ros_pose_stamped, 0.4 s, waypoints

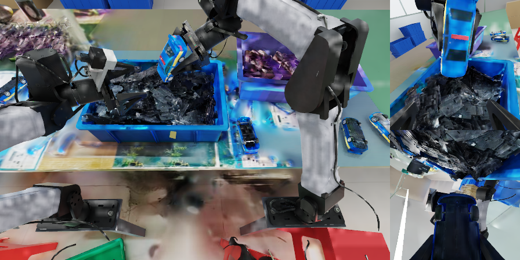R 324 54 249, -33 84 -42, -78 -50 -38, 50. L 293 150 214, 46 -87 -15, -88 -43 -21, 91. Camera -84 0 556, 54 -2 -84, -1 -100 1
right_pose: {position: {x: 0.3244, y: 0.0541, z: 0.2487}, orientation: {x: -0.782, y: 0.314, z: 0.371, w: 0.391}}
right_gripper: {position: 0.0502}
left_pose: {position: {x: 0.2933, y: 0.1501, z: 0.2140}, orientation: {x: 0.603, y: -0.460, z: 0.591, w: 0.274}}
left_gripper: {position: 0.0913}

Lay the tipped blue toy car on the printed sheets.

right_pose: {position: {x: 0.3239, y: 0.0674, z: 0.2469}, orientation: {x: -0.713, y: 0.349, z: 0.460, w: 0.397}}
right_gripper: {position: 0.0082}
left_pose: {position: {x: 0.2933, y: 0.1501, z: 0.2142}, orientation: {x: 0.603, y: -0.460, z: 0.591, w: 0.274}}
left_gripper: {position: 0.0920}
